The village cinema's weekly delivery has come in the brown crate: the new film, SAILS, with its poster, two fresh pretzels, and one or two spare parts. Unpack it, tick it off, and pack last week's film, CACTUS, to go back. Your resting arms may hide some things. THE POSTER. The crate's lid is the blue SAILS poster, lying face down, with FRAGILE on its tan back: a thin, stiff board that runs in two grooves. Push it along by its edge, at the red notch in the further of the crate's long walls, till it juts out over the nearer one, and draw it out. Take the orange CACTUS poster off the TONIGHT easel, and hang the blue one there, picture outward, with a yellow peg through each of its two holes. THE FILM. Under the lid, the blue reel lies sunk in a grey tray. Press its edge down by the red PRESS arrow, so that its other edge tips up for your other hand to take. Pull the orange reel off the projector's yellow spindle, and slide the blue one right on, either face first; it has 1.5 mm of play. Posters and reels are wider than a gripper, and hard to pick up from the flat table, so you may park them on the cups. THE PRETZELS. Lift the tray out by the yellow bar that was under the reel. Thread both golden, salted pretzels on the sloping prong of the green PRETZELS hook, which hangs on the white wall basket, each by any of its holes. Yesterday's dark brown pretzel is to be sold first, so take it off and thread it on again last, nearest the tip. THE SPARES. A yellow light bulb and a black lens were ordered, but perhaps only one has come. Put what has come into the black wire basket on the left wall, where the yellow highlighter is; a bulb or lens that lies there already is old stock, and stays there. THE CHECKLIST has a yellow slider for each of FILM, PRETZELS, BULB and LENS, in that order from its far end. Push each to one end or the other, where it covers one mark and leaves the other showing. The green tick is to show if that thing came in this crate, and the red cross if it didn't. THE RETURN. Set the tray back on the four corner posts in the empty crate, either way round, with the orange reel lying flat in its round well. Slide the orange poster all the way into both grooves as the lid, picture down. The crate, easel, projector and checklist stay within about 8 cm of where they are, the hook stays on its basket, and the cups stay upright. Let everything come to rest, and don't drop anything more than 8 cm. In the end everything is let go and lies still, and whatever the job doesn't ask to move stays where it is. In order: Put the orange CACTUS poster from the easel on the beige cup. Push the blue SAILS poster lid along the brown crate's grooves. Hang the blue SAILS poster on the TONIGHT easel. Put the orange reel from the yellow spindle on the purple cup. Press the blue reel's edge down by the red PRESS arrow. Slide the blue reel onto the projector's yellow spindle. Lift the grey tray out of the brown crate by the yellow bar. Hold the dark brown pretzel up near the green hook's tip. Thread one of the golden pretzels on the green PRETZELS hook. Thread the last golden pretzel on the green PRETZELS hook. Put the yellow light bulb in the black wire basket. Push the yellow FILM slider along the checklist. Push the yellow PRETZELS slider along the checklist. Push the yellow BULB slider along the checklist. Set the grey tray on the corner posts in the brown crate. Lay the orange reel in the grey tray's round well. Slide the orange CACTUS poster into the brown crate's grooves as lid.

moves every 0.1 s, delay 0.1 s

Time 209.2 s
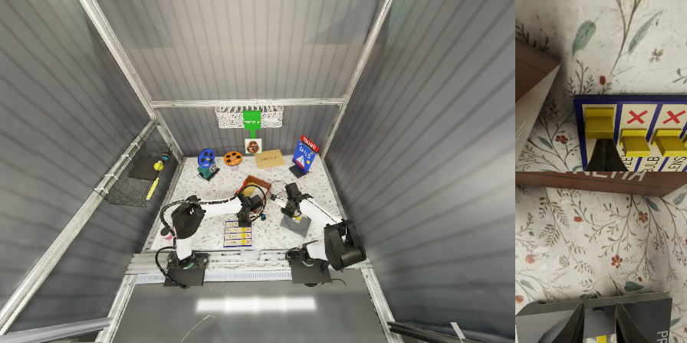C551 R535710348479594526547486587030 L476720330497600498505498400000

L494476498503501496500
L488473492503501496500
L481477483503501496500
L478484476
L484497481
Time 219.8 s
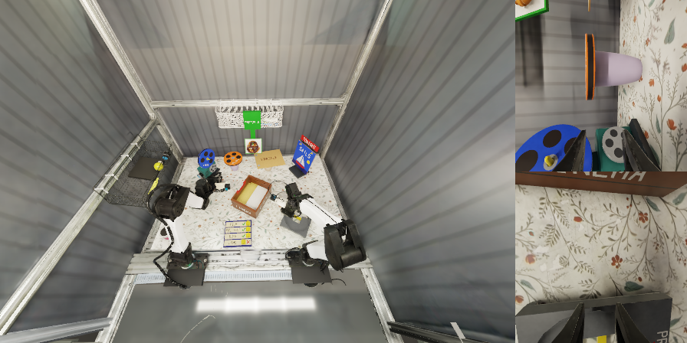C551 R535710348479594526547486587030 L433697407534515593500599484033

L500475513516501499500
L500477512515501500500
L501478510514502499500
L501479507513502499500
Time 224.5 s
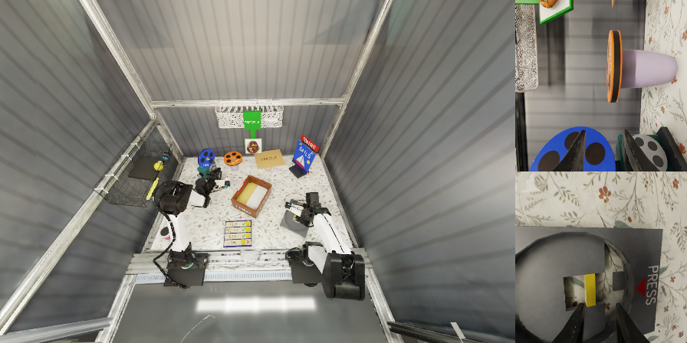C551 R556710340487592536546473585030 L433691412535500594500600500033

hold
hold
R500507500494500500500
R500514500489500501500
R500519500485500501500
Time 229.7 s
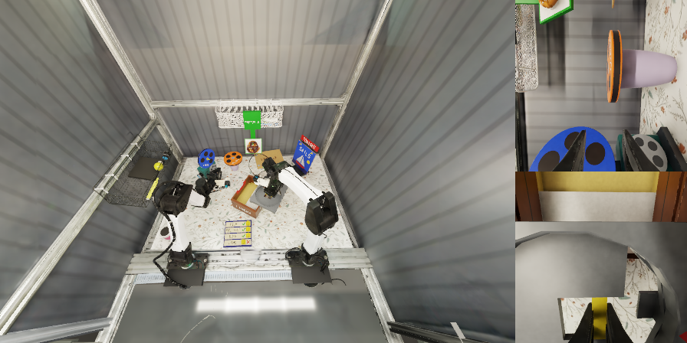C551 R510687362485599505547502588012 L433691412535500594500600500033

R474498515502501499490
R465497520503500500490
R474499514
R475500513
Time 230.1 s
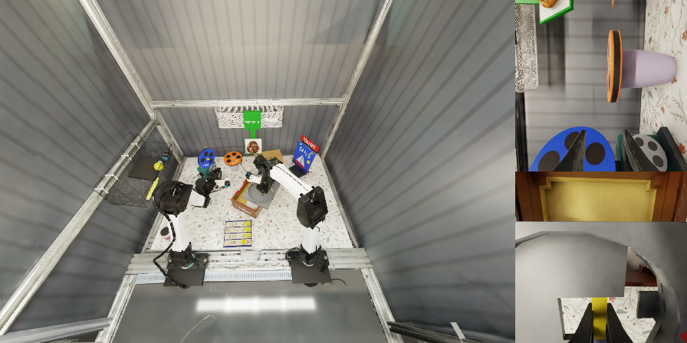C551 R502687366484599506546502589012 L433691412535500594500600500033

R474498514
R469497518
R475499512
R485507506
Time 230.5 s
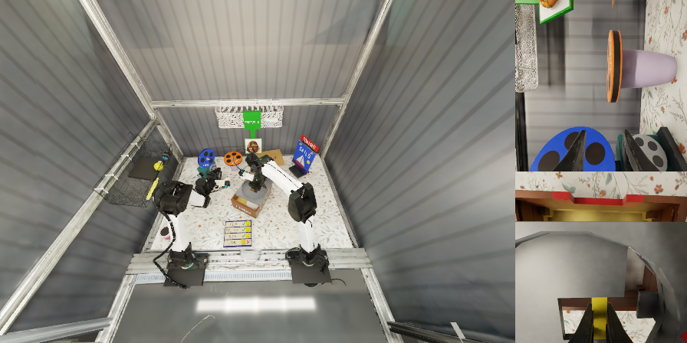C551 R491687372483598507545501589012 L433691412535500594500600500033

R492510505
R493512505
R493509506
R493507506
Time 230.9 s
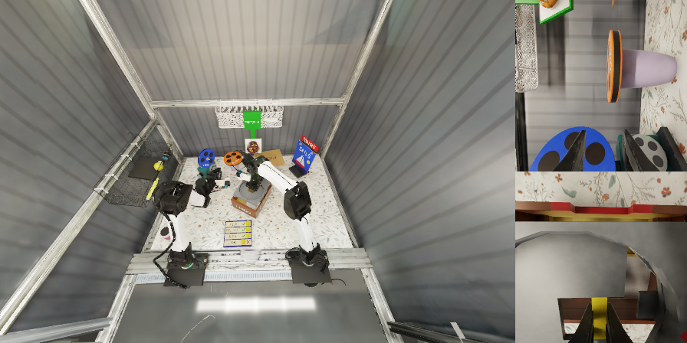C551 R489691372485599505546503589012 L433691412535500594500600500033

R495506506503501501490
R496507505503501501490
R498510504
R499512502
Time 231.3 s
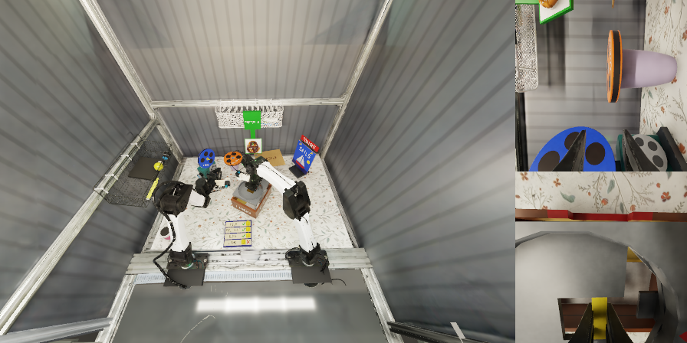C551 R488693373484599506546502589012 L433691412535500594500600500033

R499511502
R499508502
R499505502
R499503502
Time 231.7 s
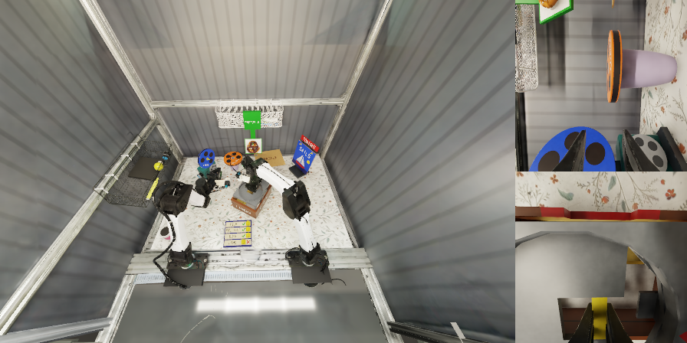C551 R488695373484599506546502589012 L433691412535500594500600500033

R500502502
R500503501
R500503501
hold
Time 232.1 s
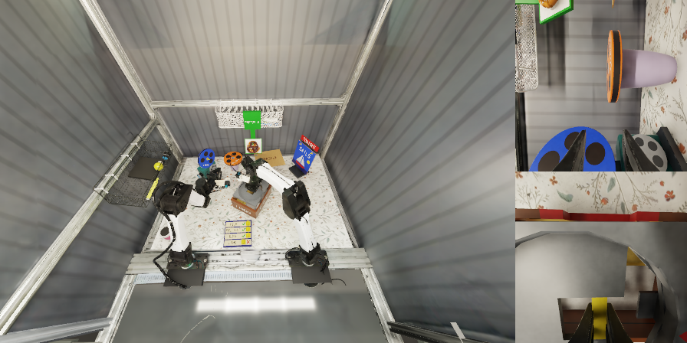C551 R488696373484599506546502589012 L433691412535500594500600500033

hold
hold
hold
hold
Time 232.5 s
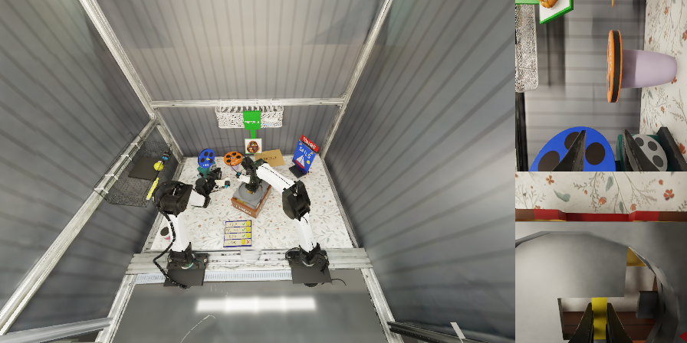C551 R488696373485599507547501588012 L433691412535500594500600500033

R500498499
R500498499
R501502499
R501506499
R501508500501500499490
R500507501
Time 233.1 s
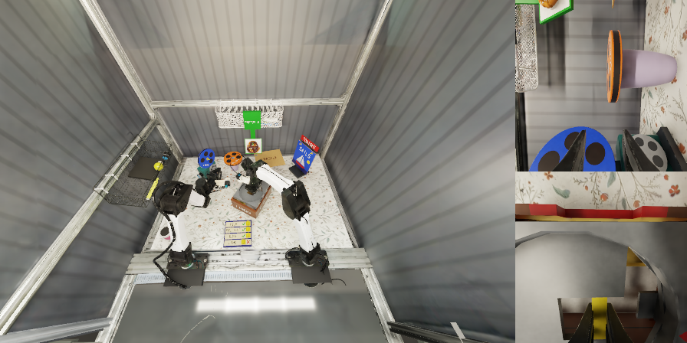C551 R488699372486599506547501588012 L433691412535500594500600500033

R499504503
R499504502
R499503502
R499504502
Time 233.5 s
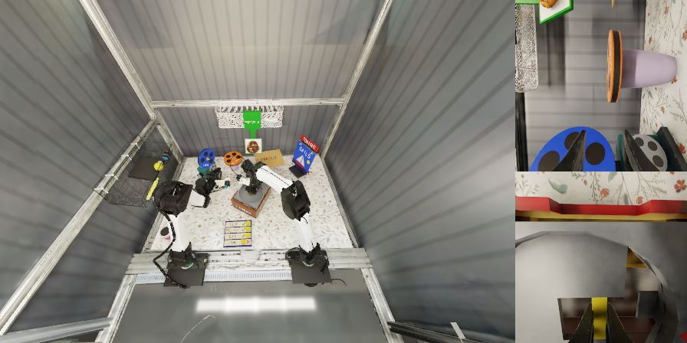C551 R488701373487599507547500588012 L433691412535500594500600500033

R499506503
R498508503
R498510503
R498512503
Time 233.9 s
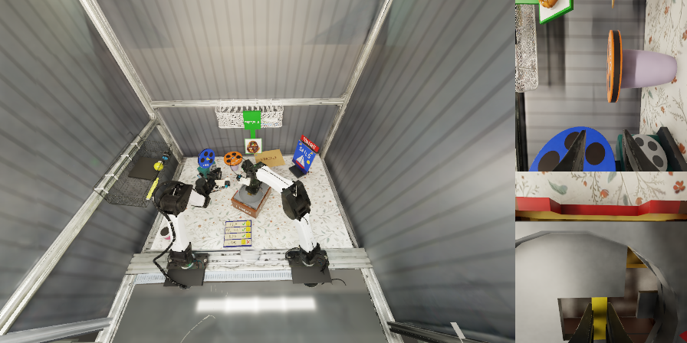C551 R488701373486599507547500588012 L433691412535500594500600500033

R498514503
R498517503
R498521503
R498523503
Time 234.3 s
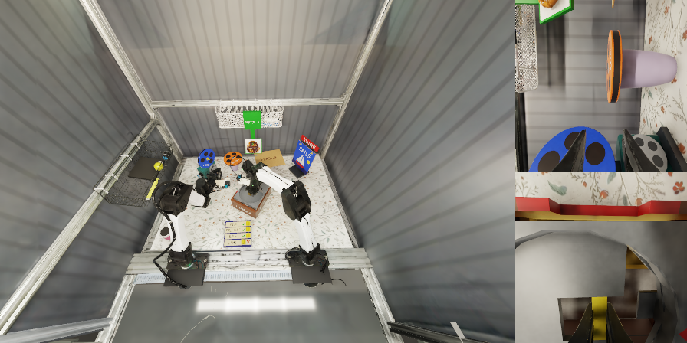C551 R488702373485599508547500588012 L433691412535500594500600500033

R498523503
R498523503
R498524503
R498525503
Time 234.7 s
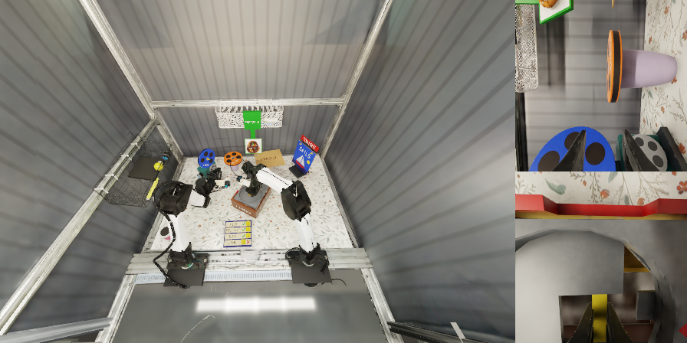C551 R488704373485598509546499589012 L433691412535500594500600500033

R498523503
R498521503
R498519503
R499519503
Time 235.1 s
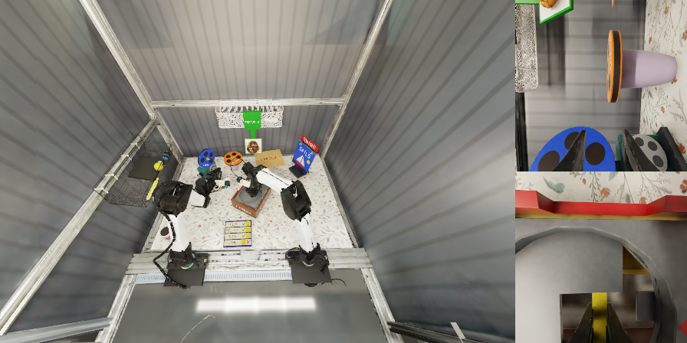C551 R488705373485598509546499589012 L433691412535500594500600500033

R499519503
R499518503
R498518503
R499518503
R499518503
R499518503
R499518503
R499518503
R498518503
R499514503
R498509503
R499505503500500500490
R499501503
R498500504
R498498505501500501490
R498498505
R498498505
R498500505
R497502505
R497503505500500500490
R496505505
R496507505
R496509505499500499490
R496511504
R496514504498499499490
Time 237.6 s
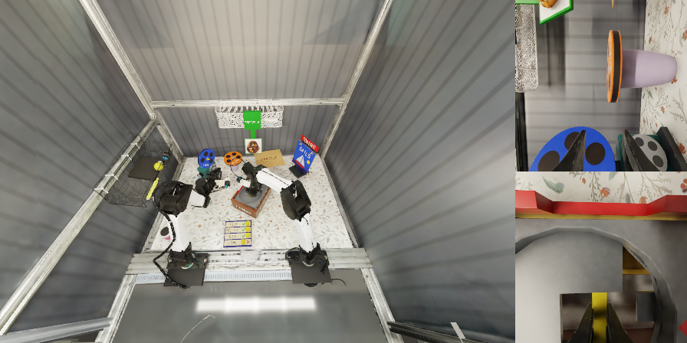C551 R488705373485599508547500588012 L433691412535500594500600500033

R496516504
R496518504498499498490
R496518504
R496518504
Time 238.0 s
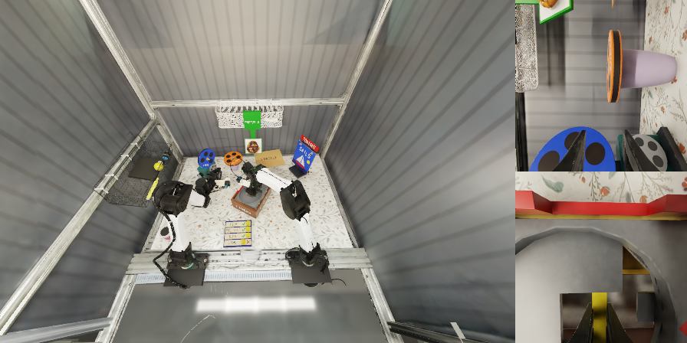C551 R488705373486599507547500588012 L433691412535500594500600500033

R496518504
R496518504
R496518504
R496518504
R496517504
R496518504
R496518504
R496518504
R496517504
R496518504
R496518504
R497511503
R498505502500499500490
R499501501501500501490
R499496501502500502490
R498495502503500504490
R497494502505500506490
R497493503506500507490
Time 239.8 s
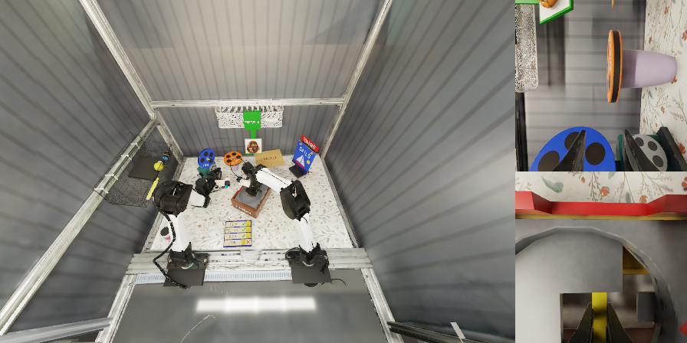C551 R488705373484598509547500588012 L433691412535500594500600500033

R496493504507500508490
R496494504506500508490
R495494504506500509490
R496495504506500509490
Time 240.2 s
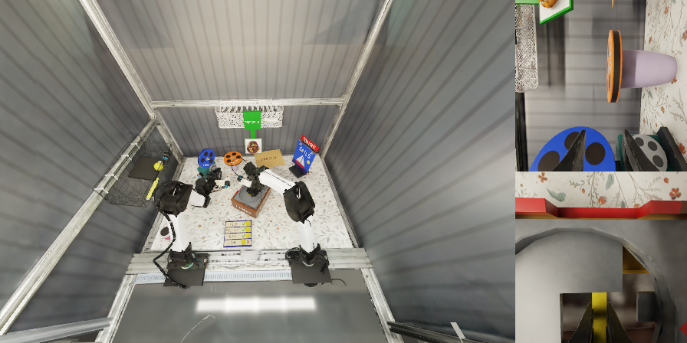C551 R488703373478597514548498588012 L433691412535500594500600500033

R495495504506500509490
R495495504506500510490
R495494504506499510490
R495495504505499508490
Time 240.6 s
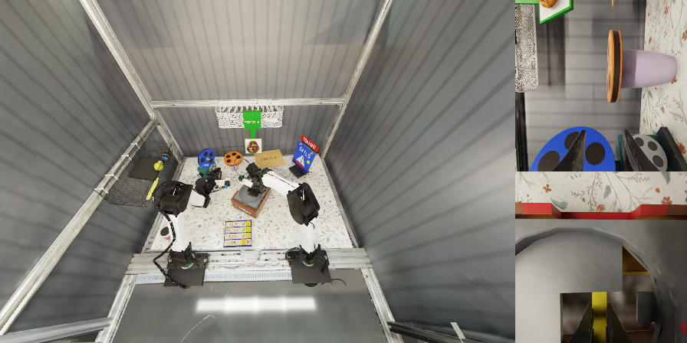C551 R488702373471594518548498588012 L433691412535500594500600500033

R495497503503499506490
R495498503502499504490
R495498503502499504490
R495498503502499503490
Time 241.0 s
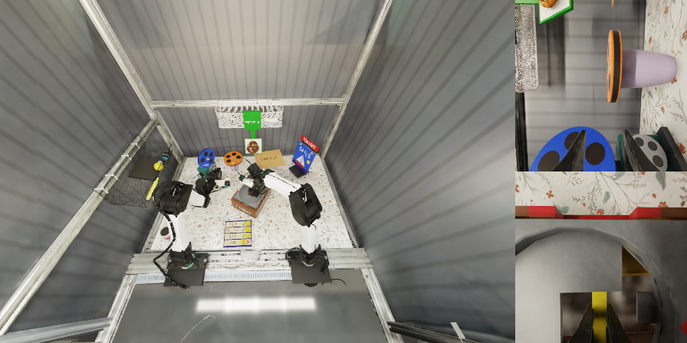C551 R488702373470593519548498588012 L433691412535500594500600500033

R495498503502499503490
R495498503502499503490
R497497503
R498496502
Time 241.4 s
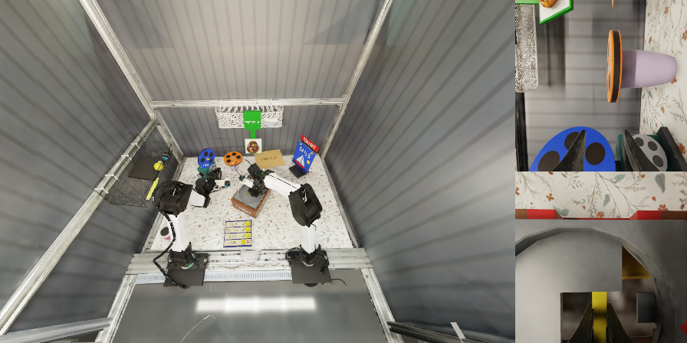C551 R487702374468592520548498588012 L433691412535500594500600500033

R499496501
R500497500
R500497500
R500497500
R500497500
R500498500
R500498500
R500498500
R500498500
R500498500
R500498500
R499499500
R499501500
R498503500
R499505500
R499507501
R499509501
R499511501
R499513501
R499514501
R499515501
R499516501
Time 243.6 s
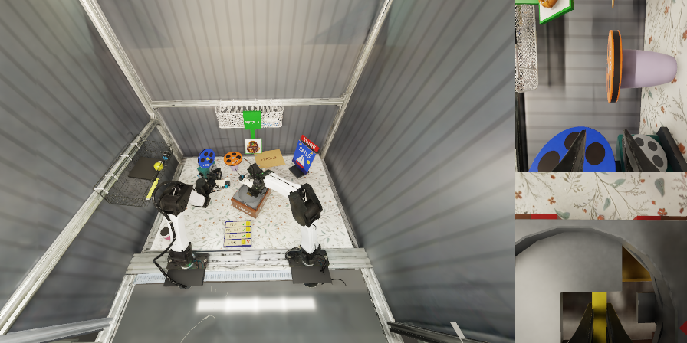C551 R487702374467592520548498588012 L433691412535500594500600500033

R499517501
R499518501
R499518501500501501490
R499519500
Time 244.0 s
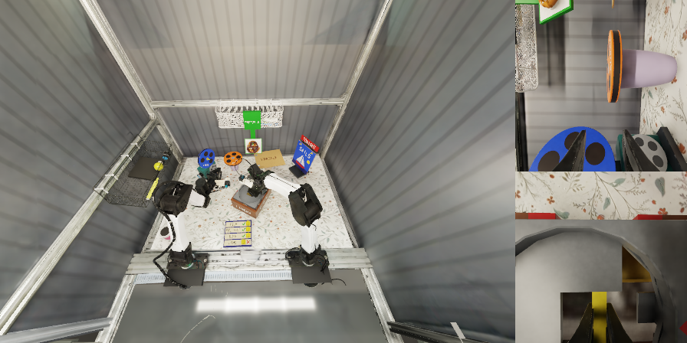C551 R487703374466592521548497588012 L433691412535500594500600500033

R499519500
R500518500
R500518500
R500519500500500501490
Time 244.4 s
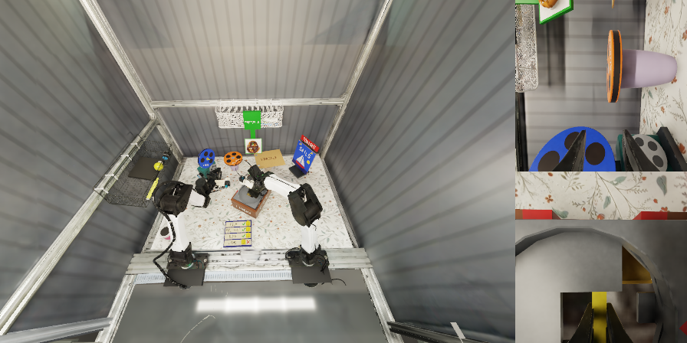C551 R487705374466592521548497588012 L433691412535500594500600500033

R500519500
R500518499
R499515499
R499514499
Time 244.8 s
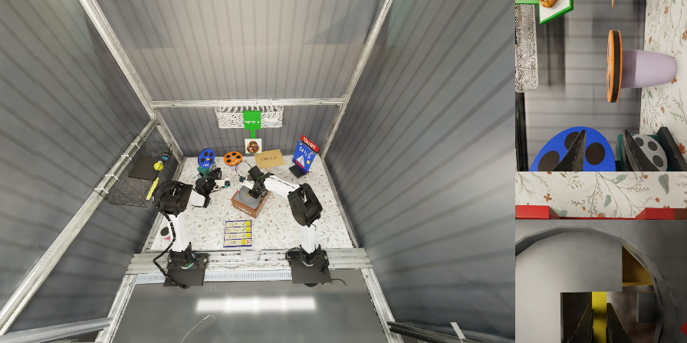C551 R487706374465591522548497588012 L433691412535500594500600500033

R499514499
R500513499
R500512499
R500509500
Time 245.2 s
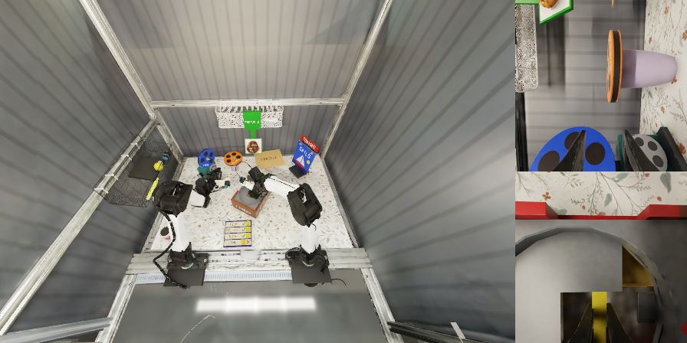C551 R487708374465591522548498588012 L433691412535500594500600500033

R500504500
R501503500
R501503500
R501503500
R501503501
R501503500
R501502500
R501502500
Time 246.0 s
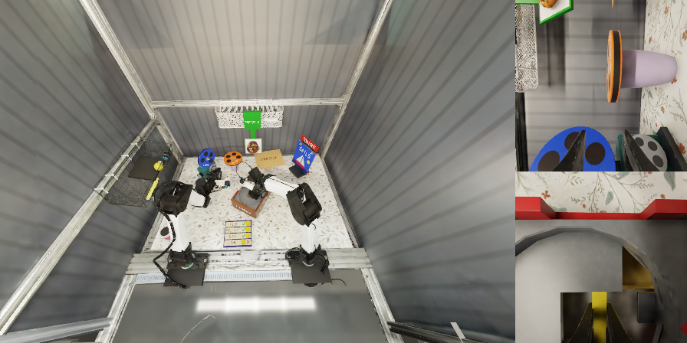C551 R486709374464591521548498588012 L433691412535500594500600500034

R501502500
R501502500
R501502500
R501502500500501499517
R501502500500500499517
R501501500500500499514
R502497497
R503496495
